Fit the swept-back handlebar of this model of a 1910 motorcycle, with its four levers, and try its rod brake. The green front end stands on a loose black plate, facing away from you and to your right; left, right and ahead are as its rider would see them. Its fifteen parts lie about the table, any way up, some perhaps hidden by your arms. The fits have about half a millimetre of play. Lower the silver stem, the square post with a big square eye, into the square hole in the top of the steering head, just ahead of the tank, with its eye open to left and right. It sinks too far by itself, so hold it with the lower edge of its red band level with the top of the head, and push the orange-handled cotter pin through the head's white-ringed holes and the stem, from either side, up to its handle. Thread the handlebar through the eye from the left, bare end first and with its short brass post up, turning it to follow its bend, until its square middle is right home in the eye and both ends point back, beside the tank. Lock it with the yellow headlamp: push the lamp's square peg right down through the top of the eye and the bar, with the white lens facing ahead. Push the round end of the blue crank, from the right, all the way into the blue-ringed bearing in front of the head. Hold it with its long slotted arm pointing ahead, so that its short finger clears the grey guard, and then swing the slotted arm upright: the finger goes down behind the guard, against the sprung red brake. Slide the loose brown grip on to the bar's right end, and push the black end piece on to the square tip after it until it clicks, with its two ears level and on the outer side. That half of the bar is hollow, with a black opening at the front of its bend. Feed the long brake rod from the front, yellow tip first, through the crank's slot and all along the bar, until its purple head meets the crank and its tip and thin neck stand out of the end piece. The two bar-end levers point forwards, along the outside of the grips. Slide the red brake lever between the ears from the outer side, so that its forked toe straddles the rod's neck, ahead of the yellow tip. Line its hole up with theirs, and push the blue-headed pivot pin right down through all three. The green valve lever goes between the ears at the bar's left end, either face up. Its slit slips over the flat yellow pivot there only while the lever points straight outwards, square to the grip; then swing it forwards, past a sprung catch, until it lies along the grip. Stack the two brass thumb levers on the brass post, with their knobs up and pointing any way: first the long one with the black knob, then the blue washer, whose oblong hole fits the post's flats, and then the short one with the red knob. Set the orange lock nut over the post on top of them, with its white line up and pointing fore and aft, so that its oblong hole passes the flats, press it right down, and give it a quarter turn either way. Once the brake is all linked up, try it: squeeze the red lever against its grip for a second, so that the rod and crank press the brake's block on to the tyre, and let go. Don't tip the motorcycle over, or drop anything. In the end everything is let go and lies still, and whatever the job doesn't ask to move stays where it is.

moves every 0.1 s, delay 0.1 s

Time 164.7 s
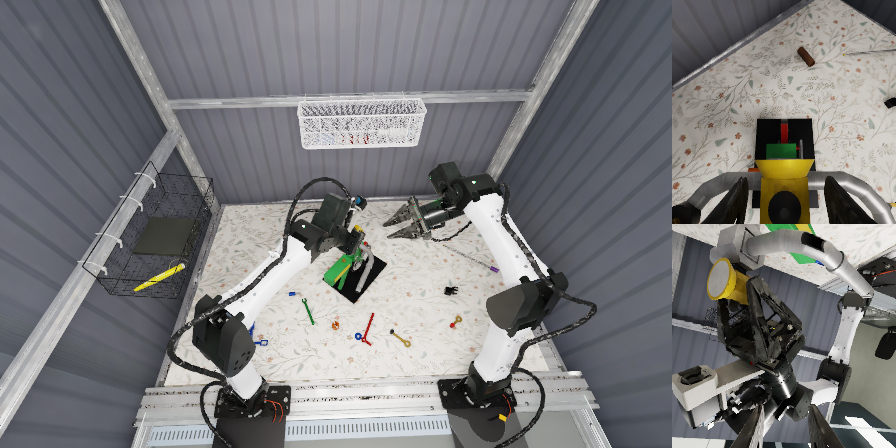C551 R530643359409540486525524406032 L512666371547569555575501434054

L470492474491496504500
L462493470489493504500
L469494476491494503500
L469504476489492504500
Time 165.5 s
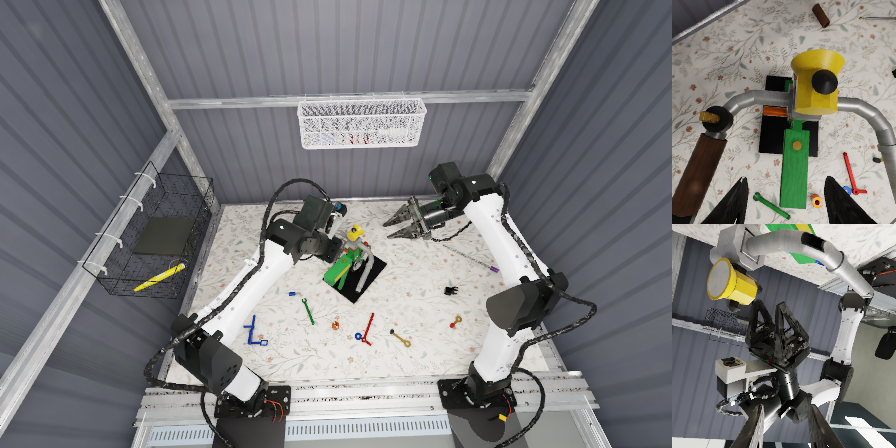C551 R530643359409540486525524406032 L495666359536581546581497442054

L454519471486489510500
L452519472487488511500
L451518473487488511500
L451519473488489511500
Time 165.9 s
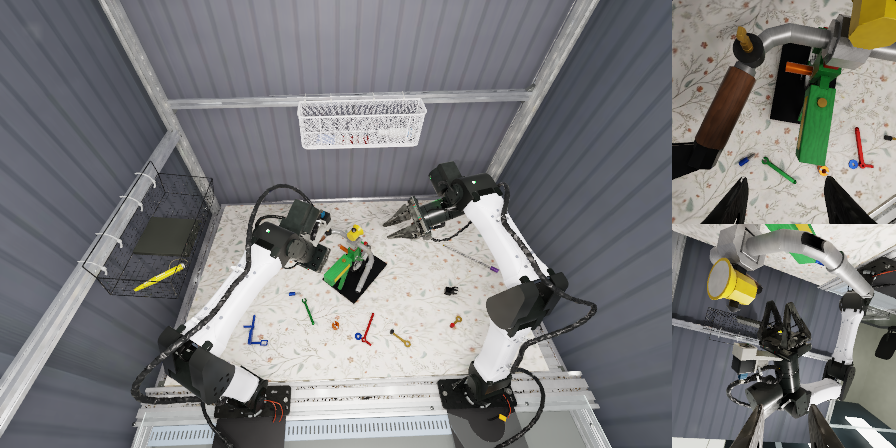C551 R530643359409540486525524406032 L483669352526588541587498450054

L451518472488489511478
L452518470488490512478
L453516470489490512488
L453517468488491513500
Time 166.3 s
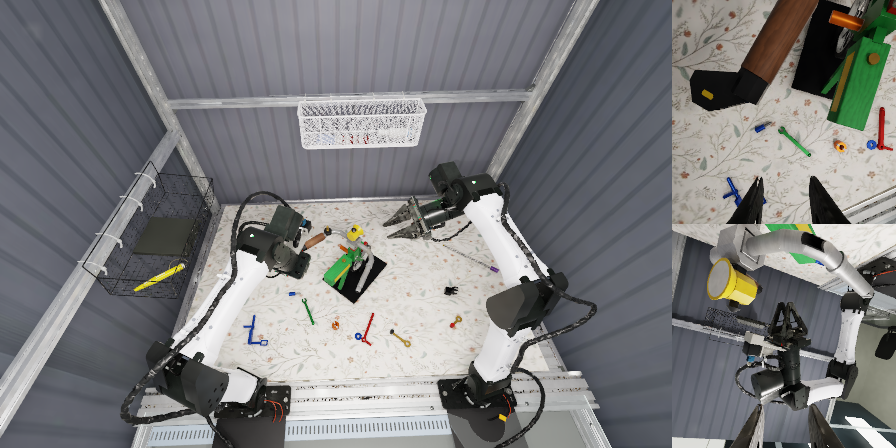C551 R530643359409540486525524406032 L470672346515592536592500460033

L453517466488491513500
L454516465488492512500
L455517464487491512500
L456518463486491511500
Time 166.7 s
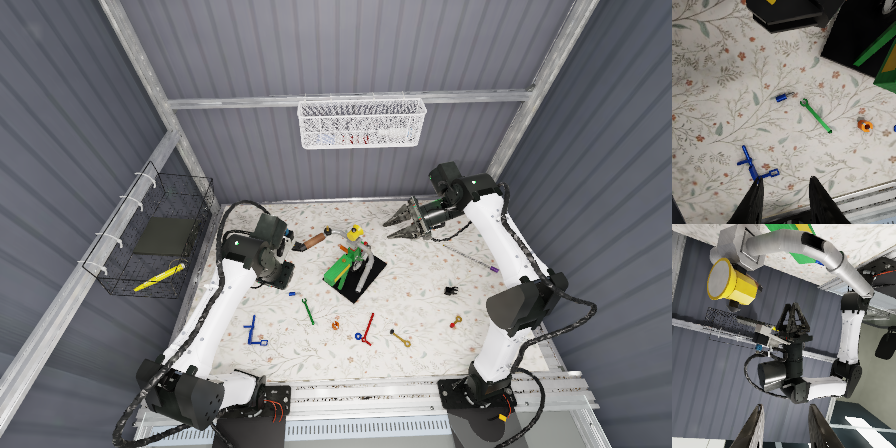C551 R530643359409540486525524406032 L457675339504595530595505469033

L460518465486492510500
L462525468484491509500
L464531471483490508500
L470530475484491507500
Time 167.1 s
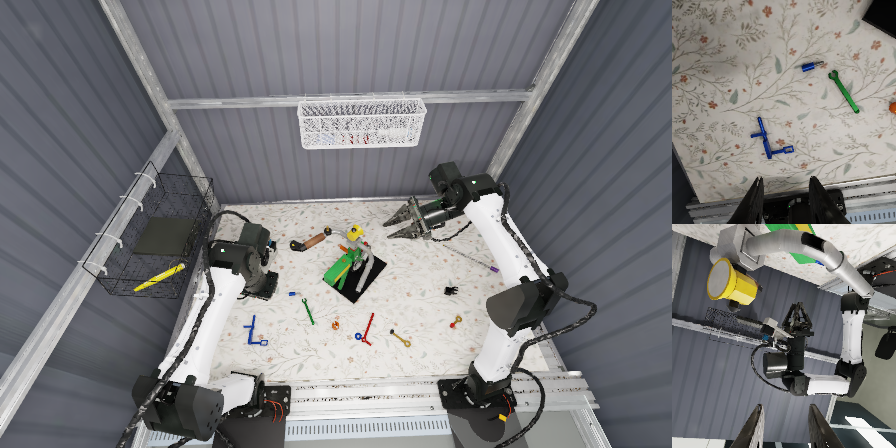C551 R530643359409540486525524406032 L446681332496598520597508479033

L474535480483492505500
L477538485482492503500
L478543488481491502500
L481545489481491501500
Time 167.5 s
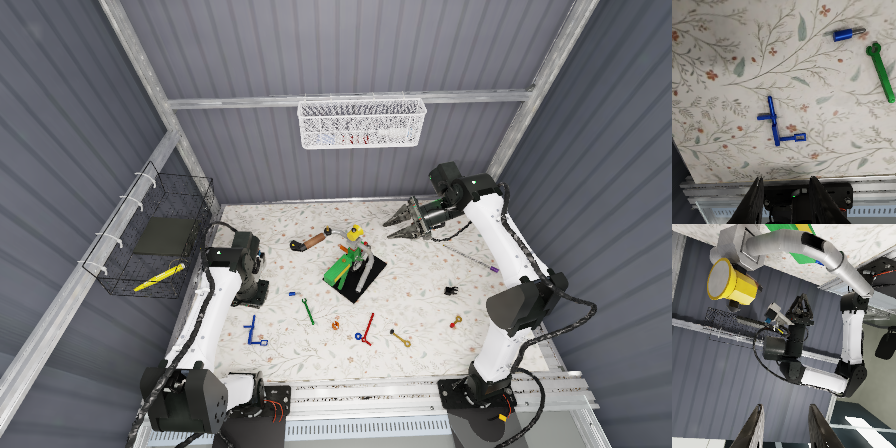C551 R530643359409540486525524406032 L439691328493600505599508488033

L484543490483492500500
L486538489485494499500
L489533488487495499500
L492528487489496500500
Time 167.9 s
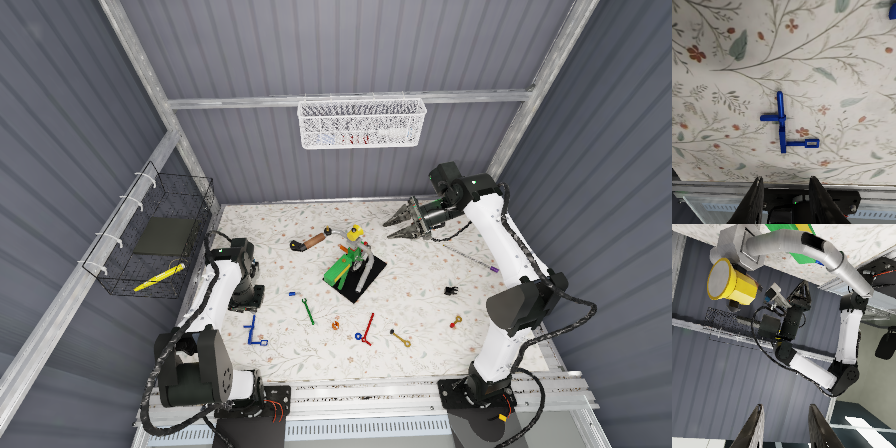C551 R530643359409540486525524406032 L434703328494600493600506495033

L495524486489497499500
L496521485489497499500
L497515485490498499500
L499513483490498499500
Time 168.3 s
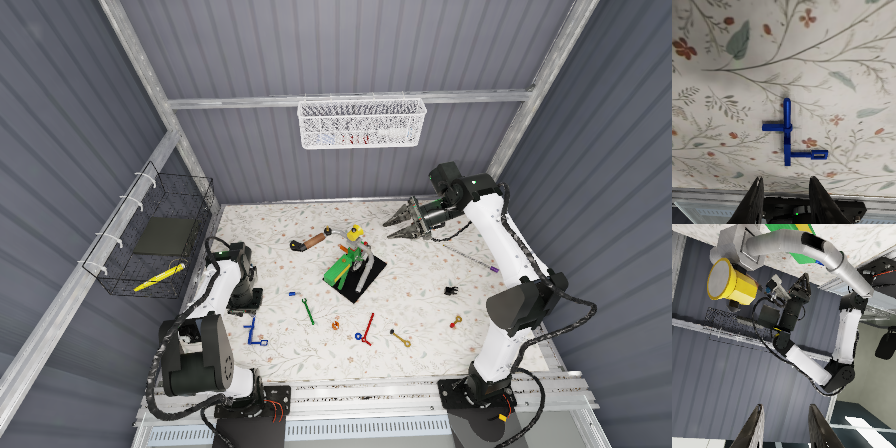C551 R530643359409540486525524406032 L432708328494599490600505498033

L500512482491499499500
L500513480490499499500
L500514479489499499500
L500513480489499499500
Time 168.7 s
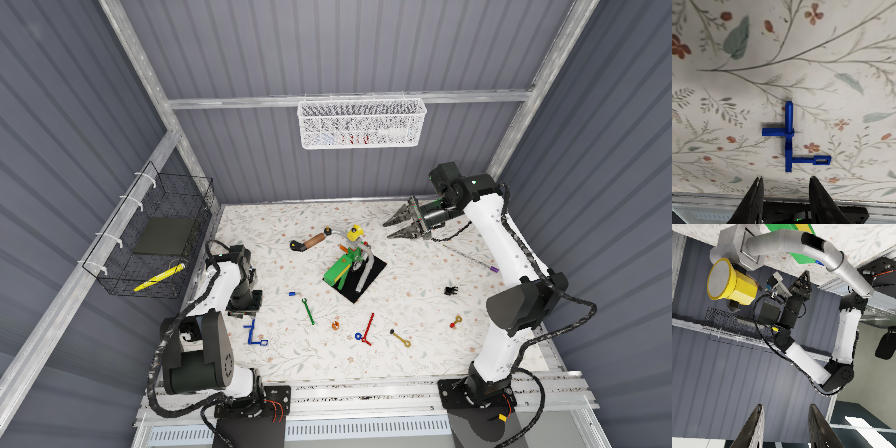C551 R530643359409540486525524406032 L432711327495599489600505499033

L500512480489499499500
L501509481490499500500
L501507482491499500500
L501506482491500500500
